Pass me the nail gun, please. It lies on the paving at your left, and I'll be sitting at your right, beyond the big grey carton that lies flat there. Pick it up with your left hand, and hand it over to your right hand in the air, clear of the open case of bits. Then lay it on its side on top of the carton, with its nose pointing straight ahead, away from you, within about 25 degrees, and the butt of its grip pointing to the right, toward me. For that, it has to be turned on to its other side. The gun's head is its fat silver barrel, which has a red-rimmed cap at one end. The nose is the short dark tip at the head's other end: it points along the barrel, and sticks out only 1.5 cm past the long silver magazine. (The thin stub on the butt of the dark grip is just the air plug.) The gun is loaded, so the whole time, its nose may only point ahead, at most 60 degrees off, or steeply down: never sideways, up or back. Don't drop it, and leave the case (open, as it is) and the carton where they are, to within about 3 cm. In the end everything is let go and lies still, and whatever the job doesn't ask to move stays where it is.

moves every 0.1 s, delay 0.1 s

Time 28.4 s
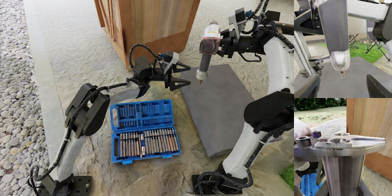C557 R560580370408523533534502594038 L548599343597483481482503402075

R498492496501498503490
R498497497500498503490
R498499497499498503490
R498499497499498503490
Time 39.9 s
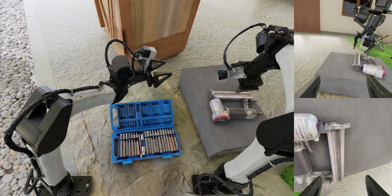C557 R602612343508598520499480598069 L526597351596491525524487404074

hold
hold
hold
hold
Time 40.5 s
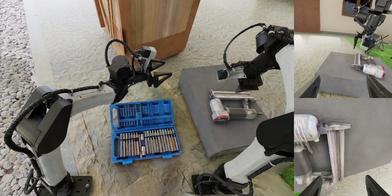C557 R601612343507598520499480598069 L526597351596491525524487404074

done
